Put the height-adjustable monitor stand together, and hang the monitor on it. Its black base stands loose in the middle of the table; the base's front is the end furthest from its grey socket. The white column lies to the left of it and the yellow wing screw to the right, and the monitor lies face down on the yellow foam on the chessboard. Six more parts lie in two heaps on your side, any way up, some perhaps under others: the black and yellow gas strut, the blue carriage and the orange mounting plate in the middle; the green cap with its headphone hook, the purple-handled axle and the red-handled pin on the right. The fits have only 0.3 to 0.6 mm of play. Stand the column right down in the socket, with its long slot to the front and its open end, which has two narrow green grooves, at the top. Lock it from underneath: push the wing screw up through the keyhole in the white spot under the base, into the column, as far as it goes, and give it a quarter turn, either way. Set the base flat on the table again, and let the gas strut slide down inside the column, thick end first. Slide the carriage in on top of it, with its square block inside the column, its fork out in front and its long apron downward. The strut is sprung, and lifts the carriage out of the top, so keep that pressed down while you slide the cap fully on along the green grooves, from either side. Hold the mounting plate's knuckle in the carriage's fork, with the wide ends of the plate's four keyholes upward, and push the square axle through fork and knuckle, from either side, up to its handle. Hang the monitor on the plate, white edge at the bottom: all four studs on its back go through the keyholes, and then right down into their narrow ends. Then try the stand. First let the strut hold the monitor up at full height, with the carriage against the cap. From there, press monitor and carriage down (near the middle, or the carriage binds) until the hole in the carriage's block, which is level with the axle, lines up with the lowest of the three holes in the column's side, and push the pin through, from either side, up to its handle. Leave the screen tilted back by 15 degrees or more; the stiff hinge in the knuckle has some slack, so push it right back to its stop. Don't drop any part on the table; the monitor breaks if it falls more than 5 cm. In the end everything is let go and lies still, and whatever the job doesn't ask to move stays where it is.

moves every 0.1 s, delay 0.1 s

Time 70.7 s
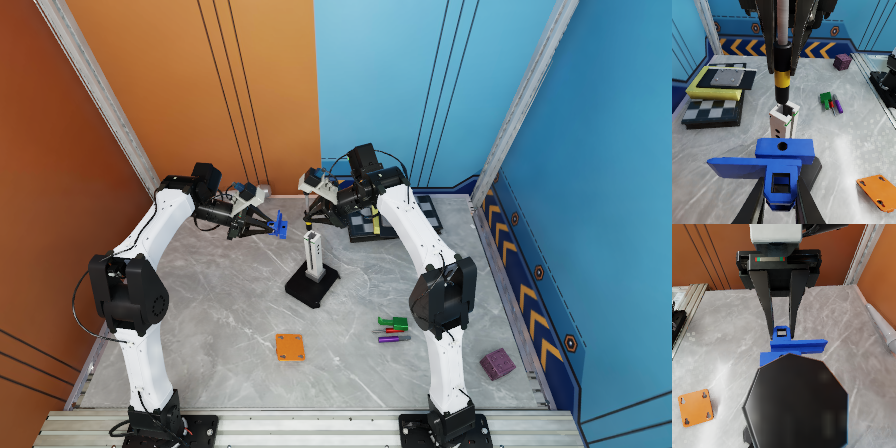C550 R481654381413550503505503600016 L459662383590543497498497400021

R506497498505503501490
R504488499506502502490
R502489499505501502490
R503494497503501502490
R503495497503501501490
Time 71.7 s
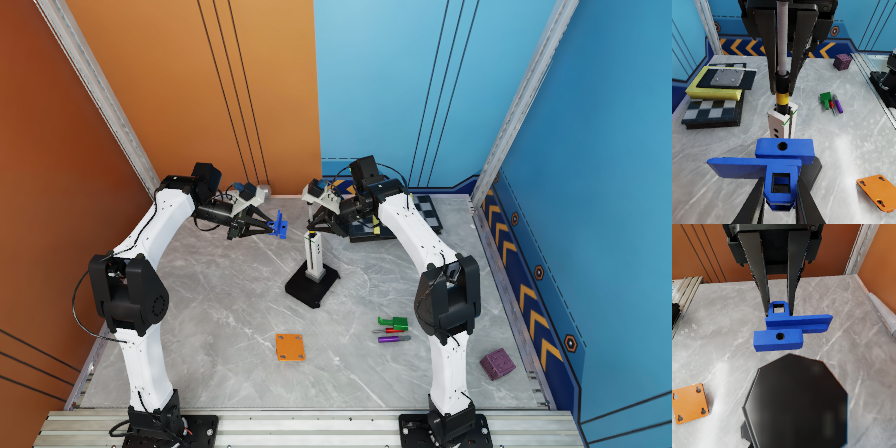C550 R482661381414551505507503600016 L459662383590543497498497400021

R502488497
R501492498
R500498500
R500503500
R500504500
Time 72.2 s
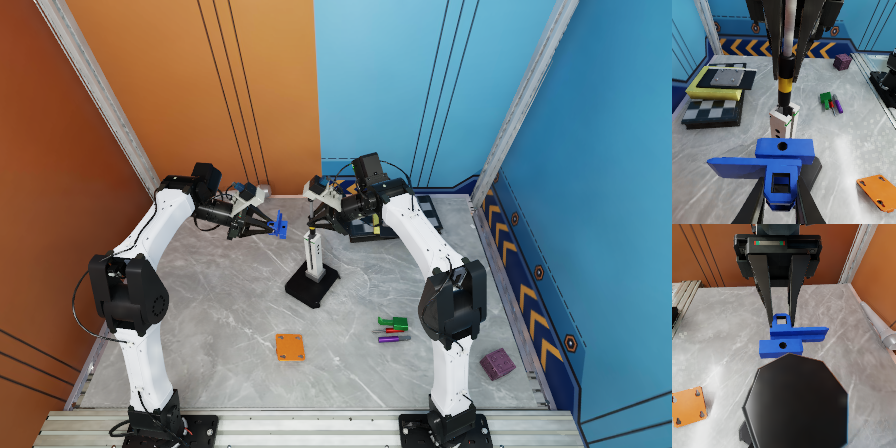C550 R483656380413549507508499600016 L459662383590543497498497400021

R500504500
R500504500
R500503500
R499502500
R499502500
R500502500
R499502500
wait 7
R499504501501500500490
R499506501
R499508501
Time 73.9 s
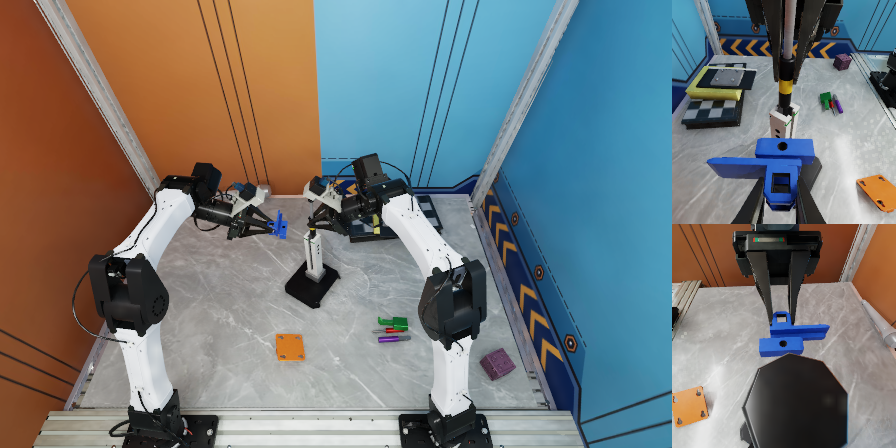C550 R483658380413549507508501600016 L459662383590543497498497400022

R500507501
R500504501
R500503501
R499502501502500500490
R499501501
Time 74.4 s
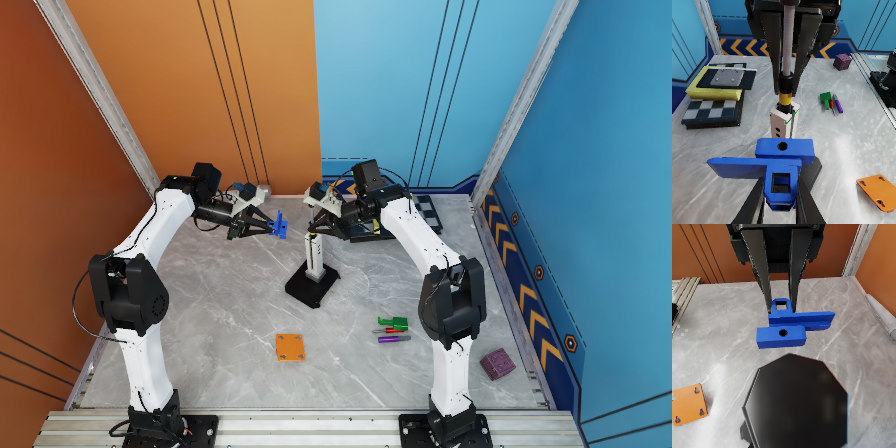C550 R483662380413550506508502600016 L459662383590543497498497400022

R500502502
R500505502
R500504502
R500505501
R500505501501500500490
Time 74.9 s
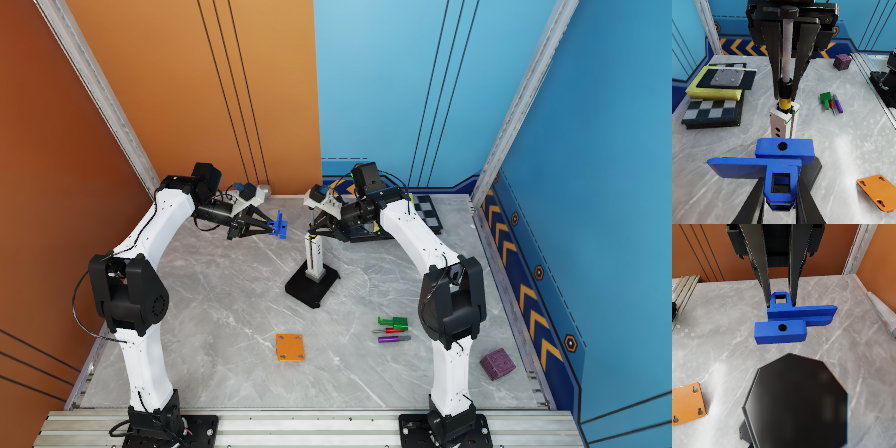C550 R483664380413550506508502600016 L459662383590543497498497400022

R500506500
R500503500
hold
hold
R500498501
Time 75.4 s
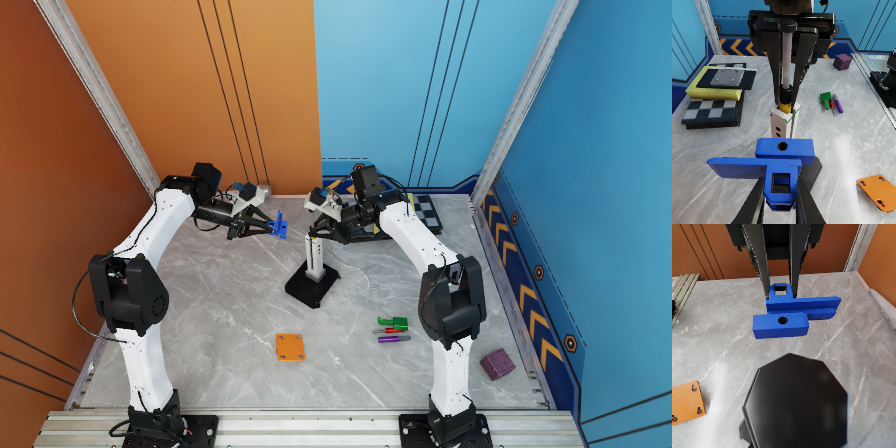C550 R483666380414550506508503600016 L459662383590543497498497400022

R500498501
R500498500
hold
hold
R500497500
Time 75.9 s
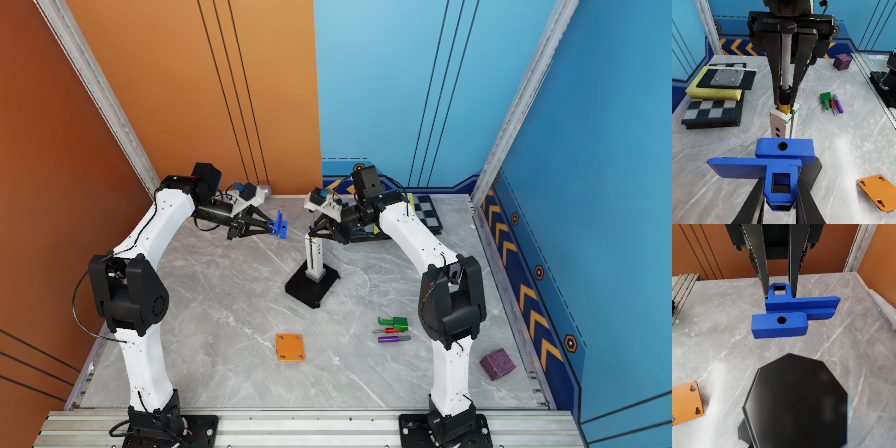C550 R483666380413550506508502600016 L459662383590543497498497400022

R500497500
R500497500
R500497500
R500497500
R501497500
R501497500
R500497500
R500497500
R500497500
R500497500
R500497500
R500498500
R500498500
R500498500
R500498500
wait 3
R500499500500500500520 L504497500494496496490
R500499500500500500520 L508493501488492492490
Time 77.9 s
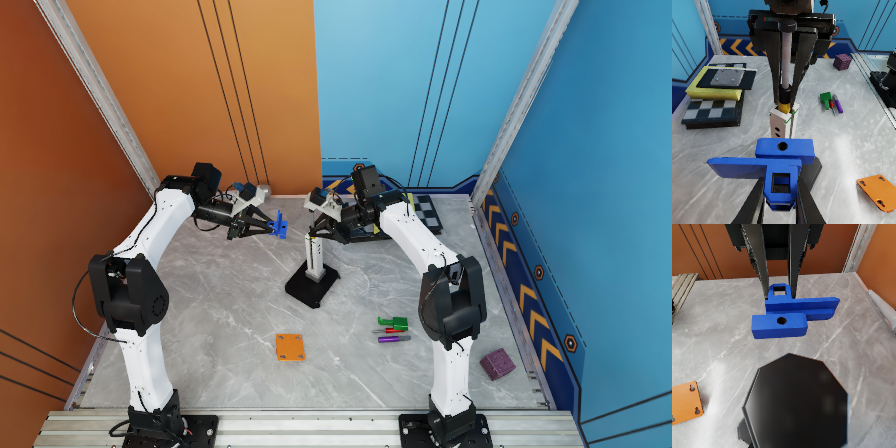C550 R483666380414550506508502600017 L459662384590543497498497400022

R500500498499499499536 L510489501483489488490
R501503496498499499522 L511478502483488484490
R509495495498499500513 L513468502484488482490
R517489495499498500500 L515465502485488481490
R530486494501500503500 L514467501486489483490
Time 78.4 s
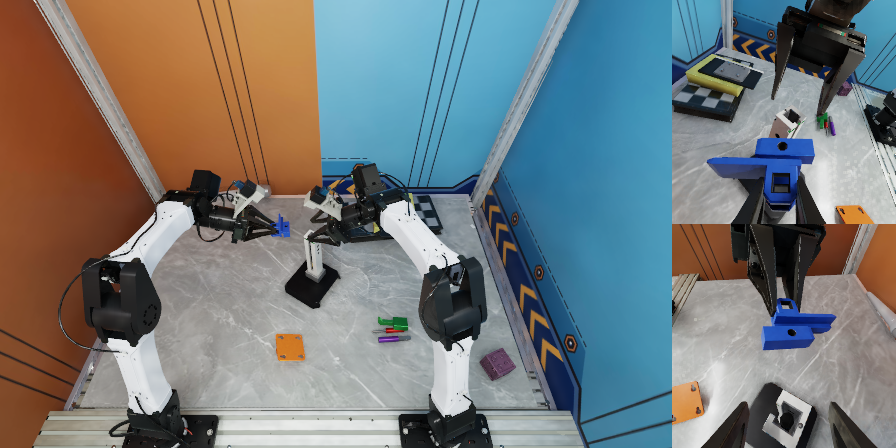C550 R484664380414550506508501600056 L460663384594533503513472405021

R540485494502502507500 L513469501487490484490
R536493491501502507500 L510471502491493487490
R534503490499502507500 L509474500493494488490
R532511490498503507500 L508475498494494488490
R537516489497504507500 L508478495493494489490
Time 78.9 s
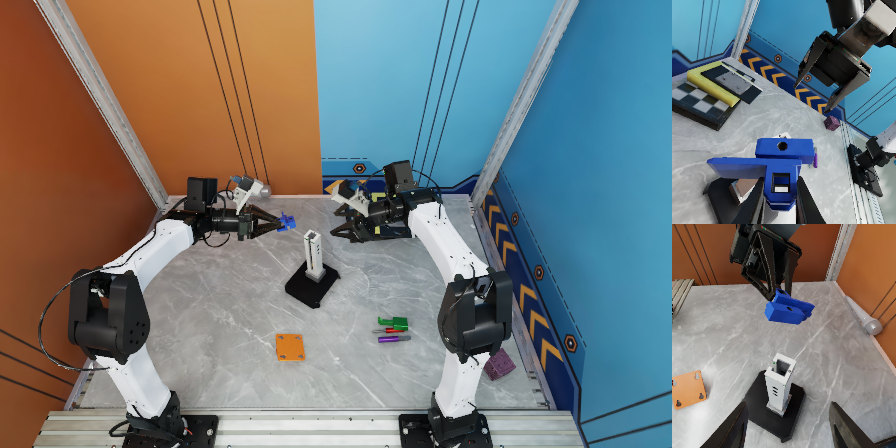C550 R499658379412545514515497599056 L464659384597521511520451415021

R528512492498503506500 L506478496497496491490
R514507496499501504500 L507476497495494490490
R502508497498499502500 L507478497492491489490
R497510496496498501500 L509480495488489488490
R497511495496498501500 L509478498488487487490
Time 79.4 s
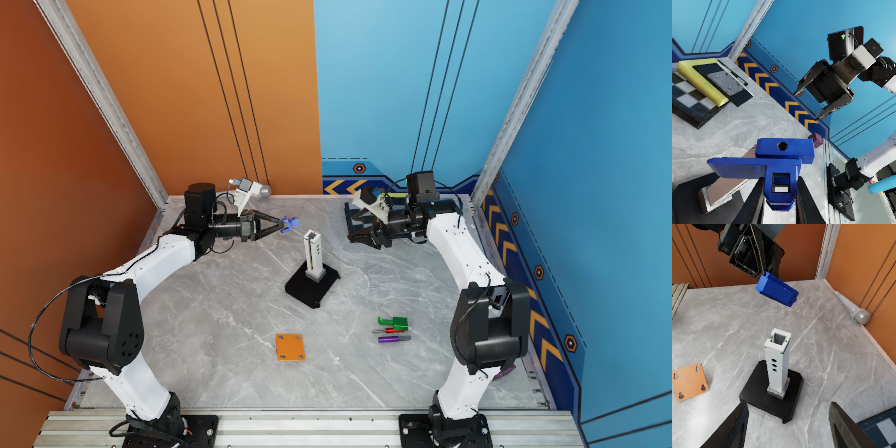C550 R508659377411542520521498598056 L466658382598514515520435427021

R497511495496498501500 L508476500488485487490
R497511496496498501500 L507476501487484486490
R497511496496498501500 L506476501487484486490
R498510496496498501500 L505476502487484486490
R498509497497498501500 L505476502487483486490
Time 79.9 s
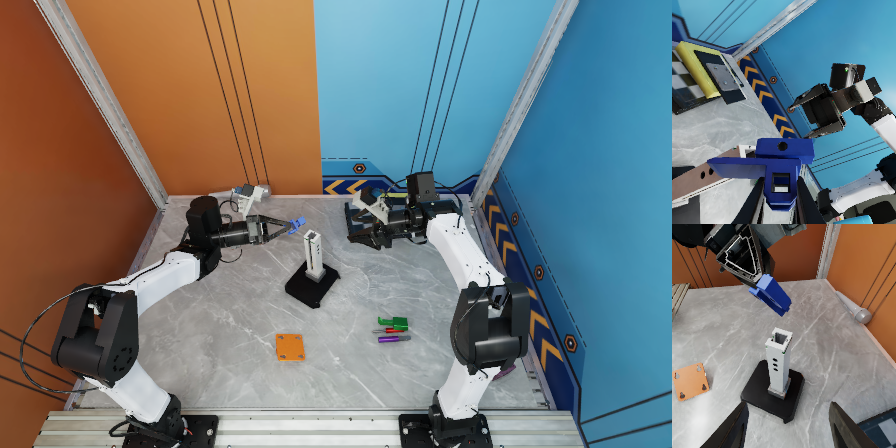C550 R508660377411542519520499598056 L470658380596507526520416449021

R498507498497499500500 L504477502487483486490
R498507499 L504477502486483485490
R499506500 L503478502486482485490
R500506501 L502479502486482485490
R500505501 L502479501486482485490
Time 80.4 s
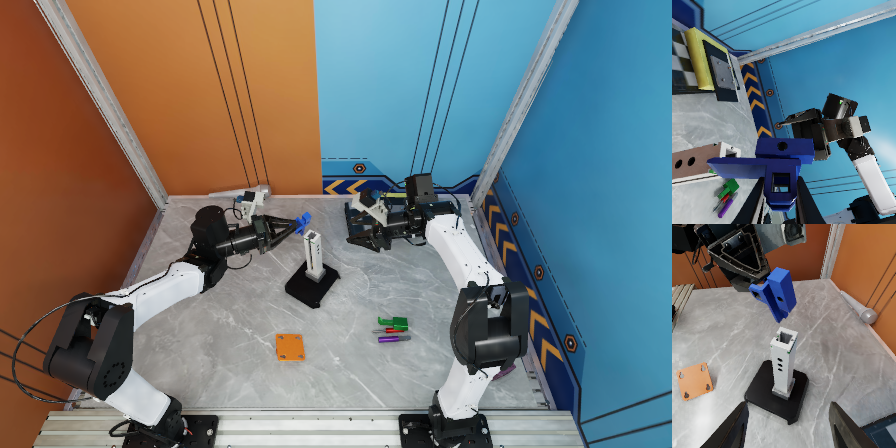C550 R508661376411542517519500598056 L474656378592505540516405475021

R501503501 L502478501487483485490
L502478500488484485490
L502479498489485486490
L501480497490486487490
L498483499494489490490
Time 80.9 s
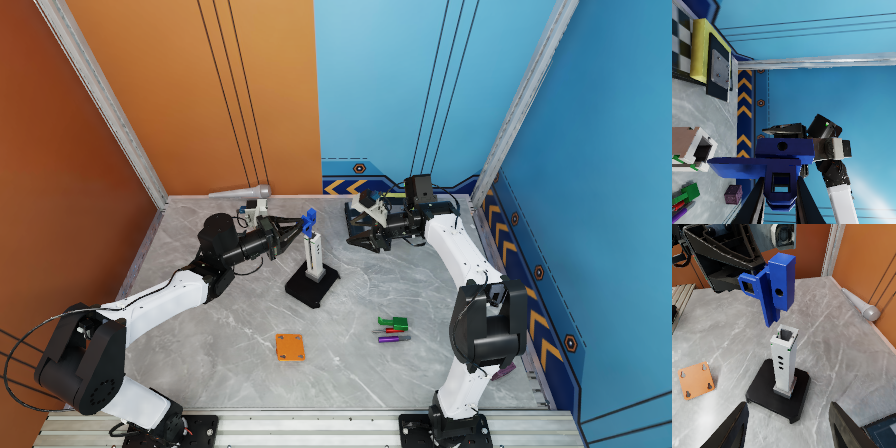C550 R508662376411542517519502598056 L478653377586503551507400495021

L495490501497491493490
L493497502500493496490
L494501501501495497490
L496501499503496497490
L497499499504497497490
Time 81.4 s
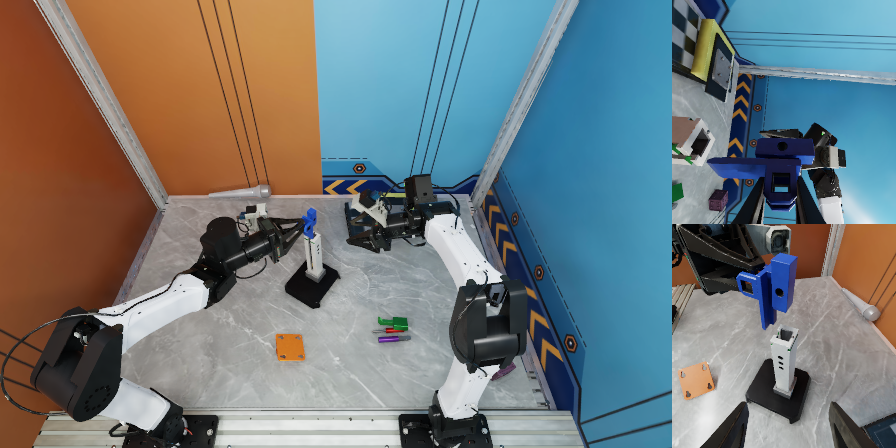C550 R508662376411542517519502598056 L479653376582504557502400504022

L498496500505497497490
L498493500506497497490
L498491501506497496490
L498492501505497497490
L498491501505497497490
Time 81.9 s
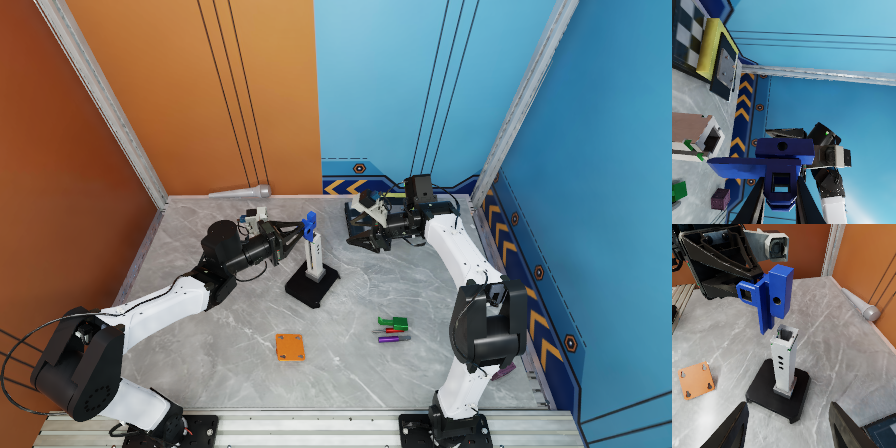C550 R508662376411542517519502598056 L479655376582505557502400505022

L498492501505497497490
L498492501505498497490
L498492501504498497490
L499492501503499498490
L500495501
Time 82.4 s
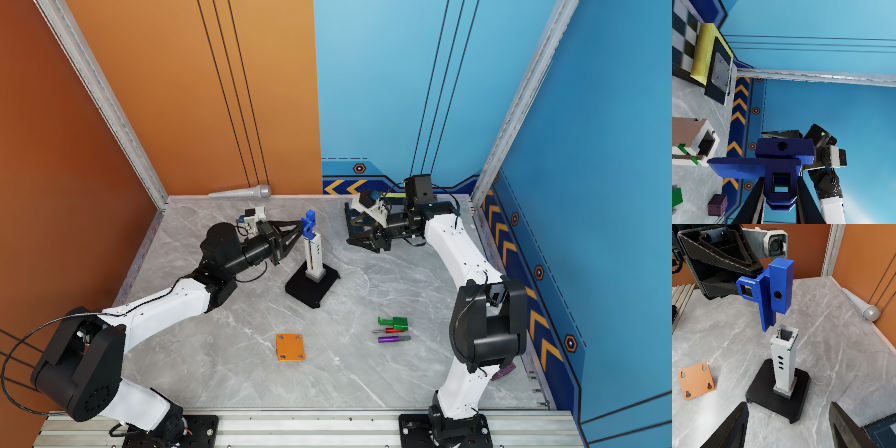C550 R508662376411542517519502598056 L478654376581501559500400501022

L500499500
hold
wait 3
L500504501501499500490
L500506502
L500506503
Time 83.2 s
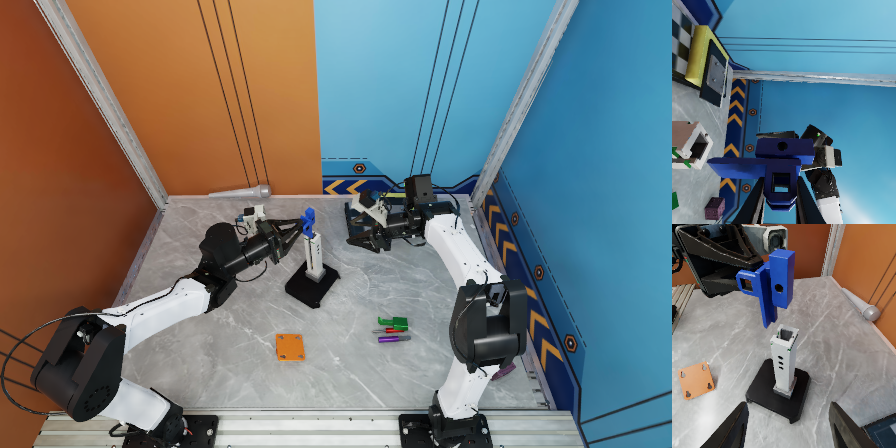C550 R508662376411542517519502598056 L478653376581499559499400500022

L500509503
L500510503
L500512502
L500510502
L499507502
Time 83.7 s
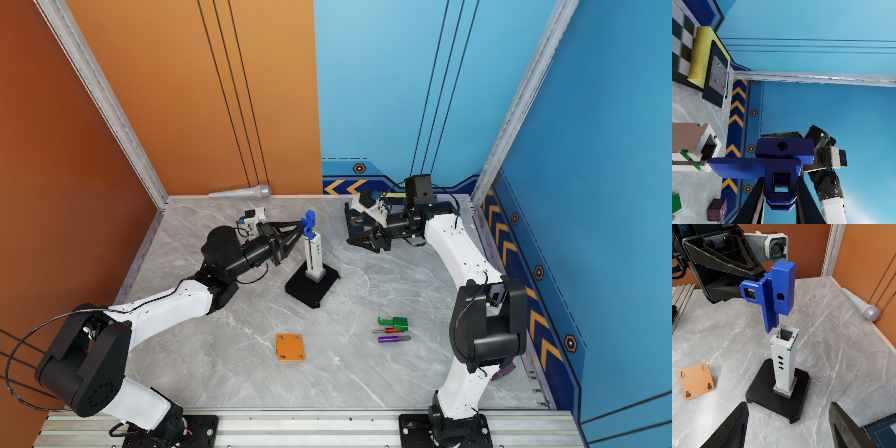C550 R508662376411542517519502598056 L478656377580499559499400500022

L499504502
L499503502
L500504502
L500504502
L499504502
